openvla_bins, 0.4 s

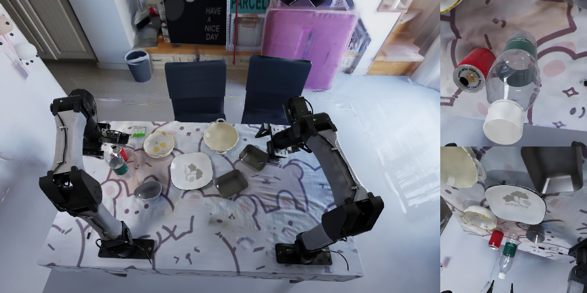R 142 8 819, -57 29 77, 5 95 -31, 91. L -435 4 871, -6 47 88, 0 88 -48, 79. Camera 963, 0 -57 -82

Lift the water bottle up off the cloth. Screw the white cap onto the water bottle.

128 128 128 128 128 128 255 129 126 119 140 127 129 222
